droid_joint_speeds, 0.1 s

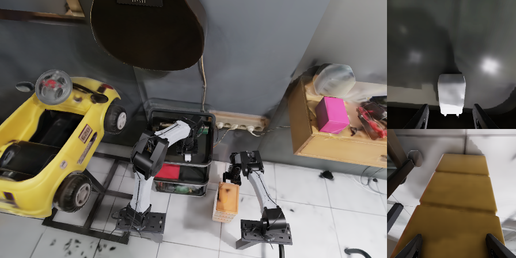R joints 9 198 132 -46 -15 10, 329 -174 -373, -39 20 -90, -11 -98 -17, 74. L joints -28 117 84 -58 0 -34, 333 96 37, -1 0 -100, 10 -100 0, 54. Camera -163 36 992, 56 4 -83, 8 -100 1

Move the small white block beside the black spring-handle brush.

[-0.01, -0.04, -0.17, 0.13, -0.06, 0.02, 0.22, 0.00, 0.03, -0.09, 0.12, 0.00, 0.00, 0.43]
